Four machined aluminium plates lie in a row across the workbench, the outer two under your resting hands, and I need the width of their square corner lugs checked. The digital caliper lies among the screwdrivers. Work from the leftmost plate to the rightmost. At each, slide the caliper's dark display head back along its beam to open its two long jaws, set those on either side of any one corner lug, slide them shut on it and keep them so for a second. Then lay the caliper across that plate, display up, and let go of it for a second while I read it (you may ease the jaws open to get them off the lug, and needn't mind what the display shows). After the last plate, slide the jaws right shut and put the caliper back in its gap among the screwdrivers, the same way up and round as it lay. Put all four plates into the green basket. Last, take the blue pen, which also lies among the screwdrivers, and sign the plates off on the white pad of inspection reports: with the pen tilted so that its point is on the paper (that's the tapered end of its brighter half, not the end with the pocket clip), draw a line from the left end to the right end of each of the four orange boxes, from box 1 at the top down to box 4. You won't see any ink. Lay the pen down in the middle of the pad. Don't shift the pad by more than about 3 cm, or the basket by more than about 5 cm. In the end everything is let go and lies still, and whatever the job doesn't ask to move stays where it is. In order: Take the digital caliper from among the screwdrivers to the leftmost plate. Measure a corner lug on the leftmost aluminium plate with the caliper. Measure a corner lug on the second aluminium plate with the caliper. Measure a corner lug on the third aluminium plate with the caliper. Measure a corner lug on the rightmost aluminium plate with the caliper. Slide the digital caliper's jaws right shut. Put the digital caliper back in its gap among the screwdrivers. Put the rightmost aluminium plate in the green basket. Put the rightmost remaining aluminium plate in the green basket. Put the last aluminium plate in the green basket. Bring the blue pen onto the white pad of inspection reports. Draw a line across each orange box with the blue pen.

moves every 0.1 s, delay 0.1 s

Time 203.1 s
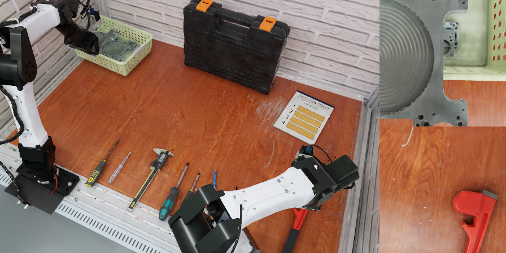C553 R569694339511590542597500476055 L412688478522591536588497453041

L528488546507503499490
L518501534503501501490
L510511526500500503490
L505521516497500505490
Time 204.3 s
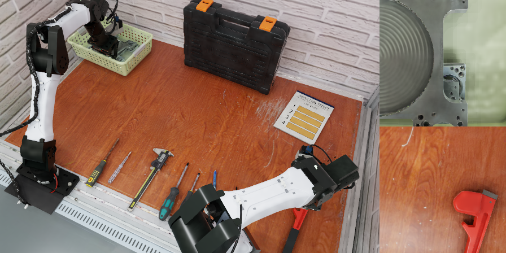C553 R569694339511590542597500476055 L420707492514597521587498450041

L501497506
L501497506
L501497506
L501497506
L501497506
L502497506
L502497505
L502497504
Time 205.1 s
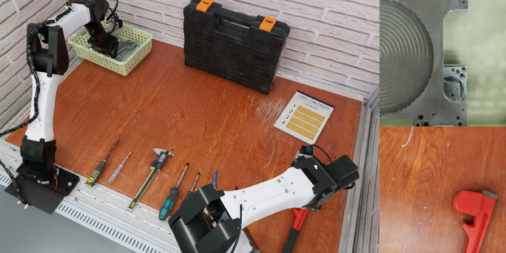C553 R569694339511590542597500476055 L420707492514597521587499450041

L501497504
L501497503
L501497503
L500497502
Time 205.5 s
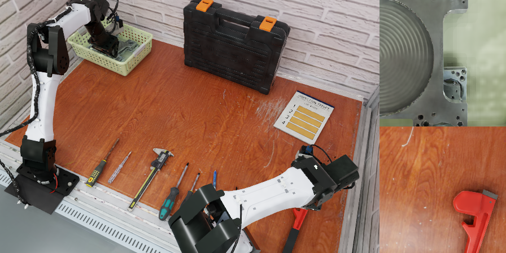C553 R569694339511590542597500476055 L421707493514597522586499450041

L500498501
L500498500
L500498500
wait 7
R494501502500500500484 L500498500500499500524
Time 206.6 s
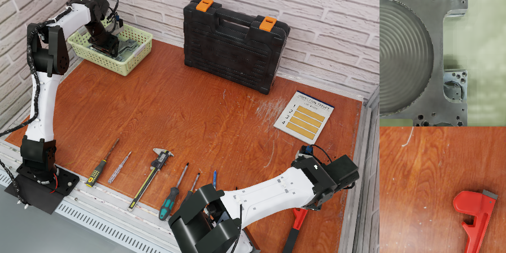C553 R569694339511590542597500476055 L421707493514596523586499449041

R489502504501499500484 L500498500500499500524
R475504509503498499491 L500498499500499500523
R462507513505497499500 L500500497
R454508516507498499500 L499491496
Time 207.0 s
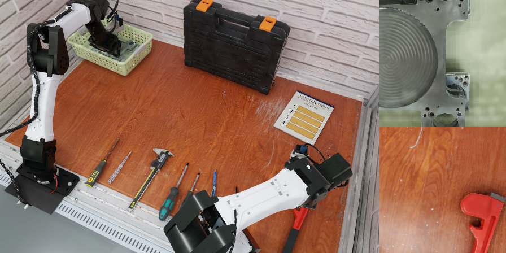C553 R564694340510589544598499479040 L421706495514596524586501449065

R454507516507500499500 L499482496500500499500
R460507515507502499500 L499460493502500498500
R466506514506504500500 L498444489503500497500
R473506512506506500500 L495446475502500497500
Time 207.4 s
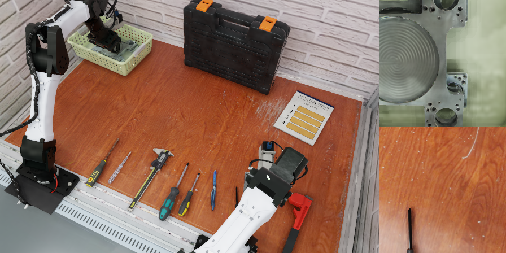C553 R547696345507585553599499490040 L421700495514595527586501449065

R477505512505507500500 L493456462501500497500
R480504513506508499500 L489479447498500497500
R481503514507509499500 L488497445497500498500
R482503515508509498500 L485505454501499496500
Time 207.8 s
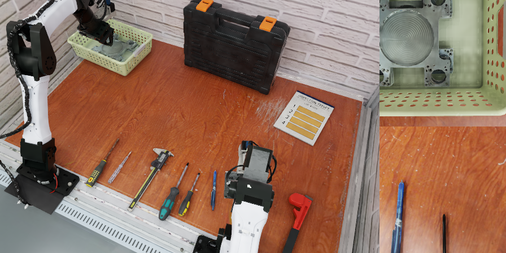C553 R535698348503583556600500494040 L419685483516594531586502449065

R483502516508509498500 L482505463506497494500
R483503517509509498500 L477501472512496491500
R482506519510509499500 L473496478517495489500
R484516518509509499500 L475494487519495489500
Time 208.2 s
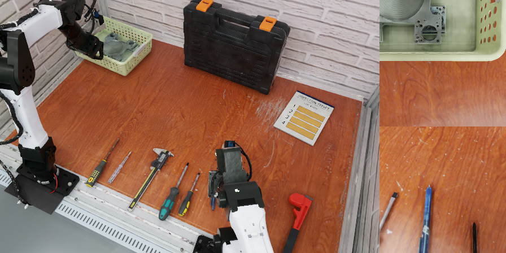C553 R524701351501581559600500497040 L412686467518592535588501452065

R486523518510509499500 L478494492519496489500
R495520516509510499500 L486496499516498491500
R500514515510509500500 L491499502512499493500
R504501516510508501500 L498501504507501495500
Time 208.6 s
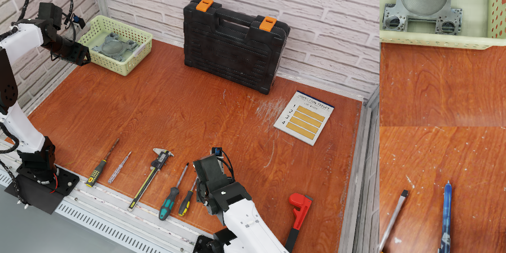C553 R519710352503581559600499496040 L404684462522583551591502459065

R504495514509506500500 L501503504504502496500
R503493511507505500500 L502505502501502497500
R504495508506504499500 L501506500
R504496507505504499500 L500507499
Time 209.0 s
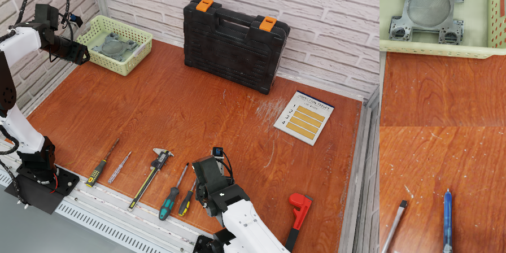C553 R518711354504578562600501493040 L403682463524579556591502459065

R504496506504504499500 L500508498
R504497505503503499500 L500507498
R503499503 L501506498
R502500501 L501503500
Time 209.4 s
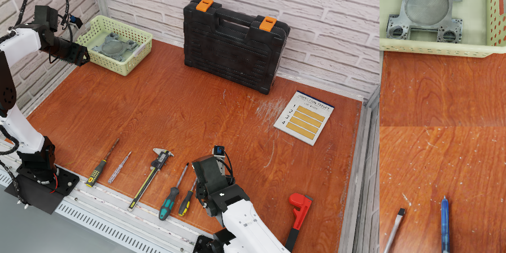C553 R519710355506576565600501490040 L403684463525579555591500458065

L500503500
L499502500
L499503500
L500502500
L500502500
L500502500
L500502500
L500502500
L500502500
hold
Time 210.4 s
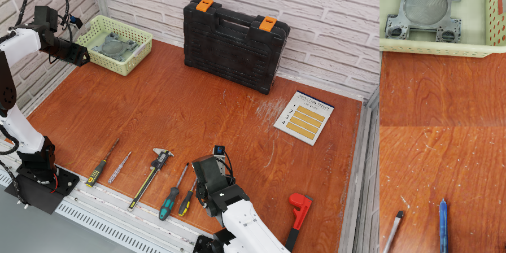C553 R519710356507575565599500490040 L403684463526579555591500458065

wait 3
R500504502
R501508504
R501515507
R500518510
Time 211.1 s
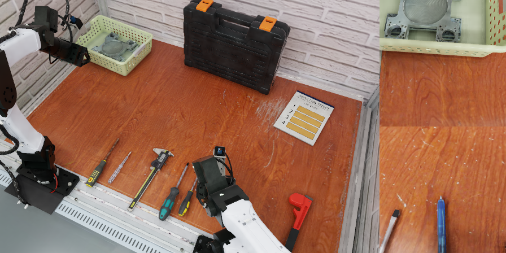C553 R520712356508577564599499489040 L403684463526579555591500458065

R498517511503498501500
R496513512504498502500
R495506512505498502500
R495502511505498502500
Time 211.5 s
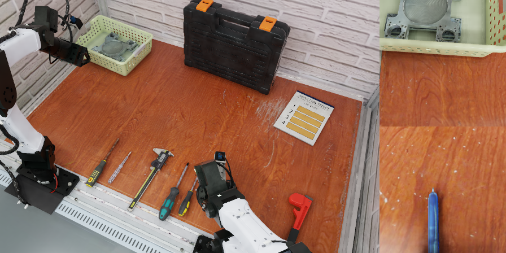C553 R521720356509578562599498489040 L403684463526579555591500458065

R495499509505498502500
R497499506503499501500
R498499504
R498499503
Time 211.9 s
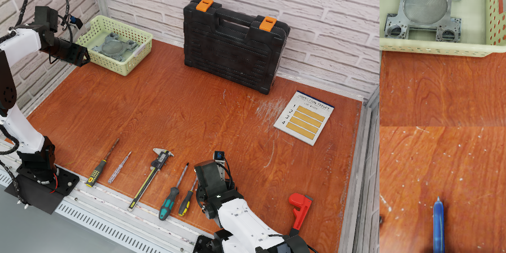C553 R520720358508576564599499489040 L403684463526579555591500458065

R498499502
R498499502
R499499502
R499499501
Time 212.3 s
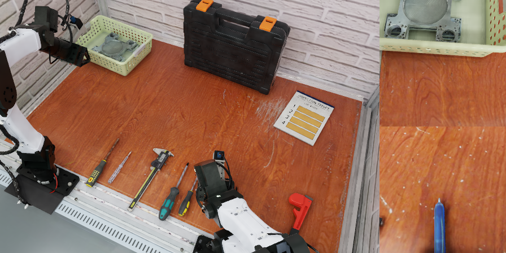C553 R520720358508576565599499489040 L403684463526579555591500458065

hold
hold
R499499501501499501460
R500499501501499501460
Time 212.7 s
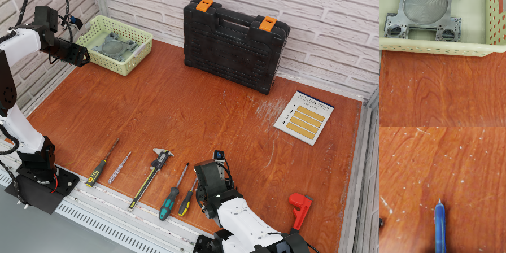C553 R520720358508576565599499489028 L403684463526579555591500458065

R499499500500499501482
R500501499499500500492
R501501499500500500492
R501501499500500500492
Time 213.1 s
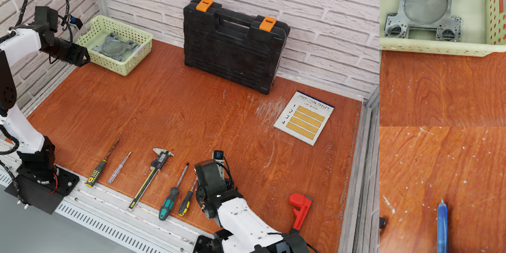C553 R520720358506576565600500490008 L403684463526580555591500458065

hold
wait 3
R501495499
R501489499
R504470502498499499492
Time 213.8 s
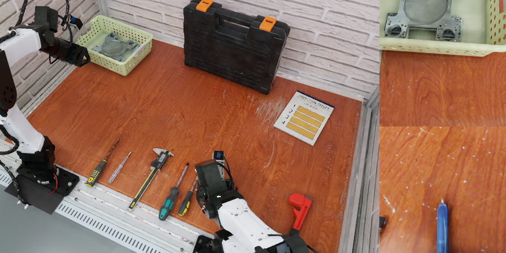C553 R520720358506576565600500491008 L403684463526580555591500458065

R507452506497497498492
R515448515494491496492
R522460515489485494492
R529481514483478490492
